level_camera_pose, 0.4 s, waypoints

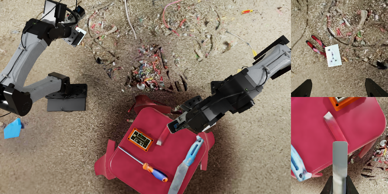R 136 718 75, -34 92 -17, -47 -1 88, 19. L -316 843 481, 9 87 49, 75 26 -60, 80. Camera 1019, 0 98 21, 100 0 0
R534680269466592483453499588019 L421711370509587549575526440080

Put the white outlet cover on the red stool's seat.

R528680243475591468420499561001 L409730380497588547584528453080
